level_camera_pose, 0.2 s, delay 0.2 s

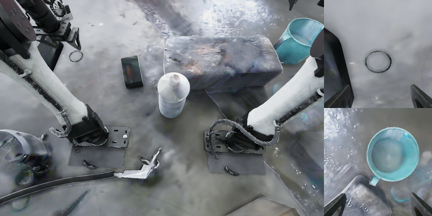R 433 347 422, 28 94 17, 77 -12 -63, 94. L -367 478 419, 0 100 -2, 99 -1 -11, 88. Camera 547, -1 94 33, 100 1 0
R608587355528594517577488437094 L408620355500600498599499489088

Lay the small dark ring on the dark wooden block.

L408629356501600498599499489088
